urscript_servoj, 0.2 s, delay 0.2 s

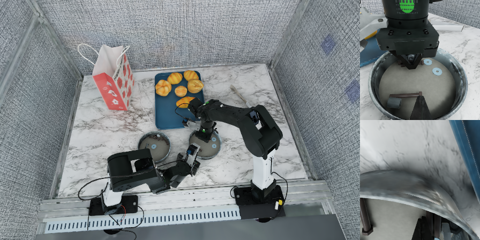R joints 34 112 73 -52 0 -25, 283 -112 17, -3 -1 -100, 86 -52 -2, 0. L joints -74 114 28 66 -32 -13, 195 -65 51, 72 -62 -29, -65 -76 2, 0. Camera -142 14 935, 50 -1 -87, -6 -100 -2
servoj([0.5955, 1.9616, 1.2751, -0.9079, -0.0080, -0.4363]) # right
rq_move(255) # right
servoj([-1.2956, 1.9939, 0.4866, 1.1452, -0.5614, -0.2237]) # left
rq_move(255) # left

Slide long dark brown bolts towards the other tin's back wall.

servoj([0.5828, 1.9448, 1.3671, -1.0011, -0.0016, -0.3741]) # right
servoj([-1.2975, 2.0148, 0.4898, 1.0985, -0.5650, -0.2273]) # left
